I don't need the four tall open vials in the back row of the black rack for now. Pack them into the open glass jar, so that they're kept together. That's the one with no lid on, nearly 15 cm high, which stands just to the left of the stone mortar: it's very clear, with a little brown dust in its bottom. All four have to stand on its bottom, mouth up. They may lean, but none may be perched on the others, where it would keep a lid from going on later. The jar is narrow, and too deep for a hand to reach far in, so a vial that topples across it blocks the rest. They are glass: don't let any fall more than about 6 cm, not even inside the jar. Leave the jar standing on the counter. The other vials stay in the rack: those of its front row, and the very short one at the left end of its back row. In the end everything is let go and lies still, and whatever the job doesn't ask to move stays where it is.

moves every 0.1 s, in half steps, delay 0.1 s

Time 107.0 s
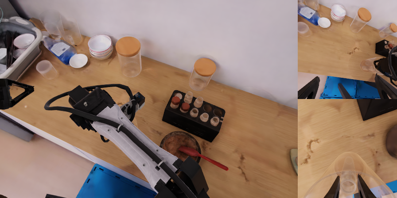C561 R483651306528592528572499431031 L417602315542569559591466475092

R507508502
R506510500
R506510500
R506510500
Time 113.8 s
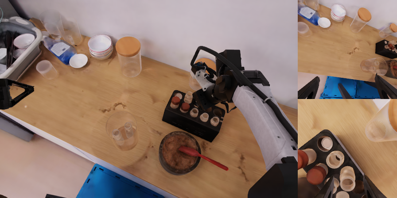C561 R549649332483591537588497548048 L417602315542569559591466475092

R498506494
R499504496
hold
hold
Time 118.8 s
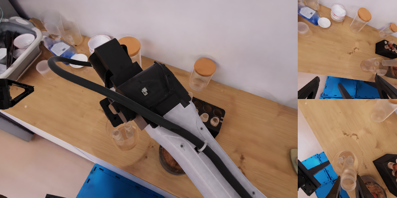C561 R483612306471587540581500558025 L417602315542569559591466475092

R479478497509504502490
R476480496509504502490
R483480498507504502490
R488480501507504502490
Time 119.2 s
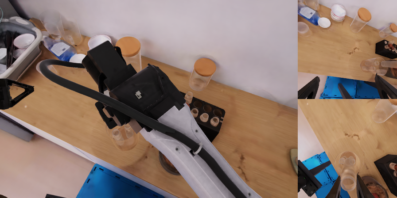C561 R481612305471587540581500559025 L417602315542569559591466475092

R493480504507504502490
R494480502507504502490
R494480502507504502490
R494480502507504502490
R494480502507504502490
R494480502507504502490
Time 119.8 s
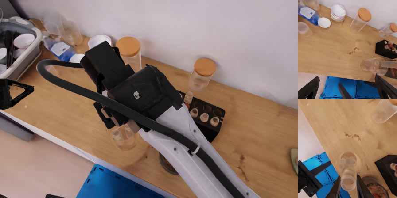C561 R480611305471586541581500558025 L417602315542569559591466475092

R496484501506502500490
R498490501
R501494502
R501496502
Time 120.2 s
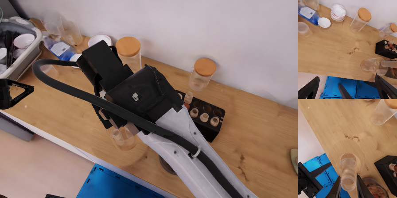C561 R480609305471585543582499557025 L417602315542569559591466475092

hold
hold
hold
R499514498
R499530498498500499490
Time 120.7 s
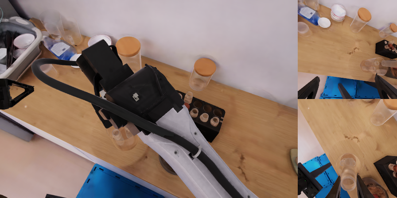C561 R480609306470585544582499557025 L417602315542569559591466475092

R501548496493500498490
R504548493493498498490
R499540498
R498530501496498501490
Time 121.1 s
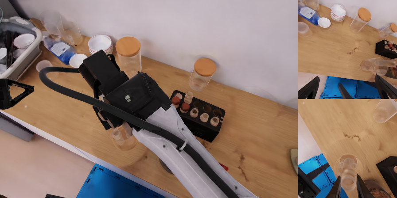C561 R478619307473587541582499557025 L417602315542569559591466475092

R497530503496500501490
R497544503496500499490
R498570501491500496490
R499586498490500494490
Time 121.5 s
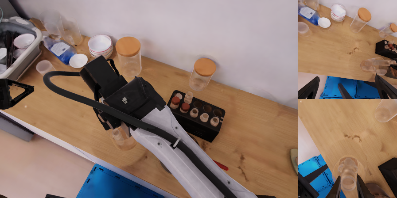C561 R477625309473587541582499557025 L417602315542569559591466475092

R499596498488500493490
R501600498488498493490
R503594497488498493490
R507588494488498493490
